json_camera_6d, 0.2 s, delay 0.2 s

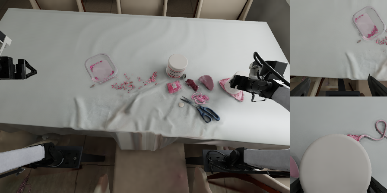R 492 -65 715, 15 -17 98, 96 25 -10, 92. L -445 -87 494, 2 -4 100, 100 -1 -2, 92. Camera 712, 0 -42 -91
{"right": {"position": [0.492, -0.065, 0.715], "rotation": [0.223, -0.955, -0.195, 0.964, 0.246, -0.103], "gripper": 0.092}, "left": {"position": [-0.445, -0.087, 0.494], "rotation": [-0.010, -0.999, -0.043, 1.000, -0.009, -0.021], "gripper": 0.092}}

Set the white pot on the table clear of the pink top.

{"right": {"position": [0.498, -0.085, 0.720], "rotation": [0.210, -0.952, -0.223, 0.966, 0.237, -0.106], "gripper": 0.092}, "left": {"position": [-0.445, -0.087, 0.494], "rotation": [-0.010, -0.999, -0.043, 1.000, -0.009, -0.021], "gripper": 0.092}}
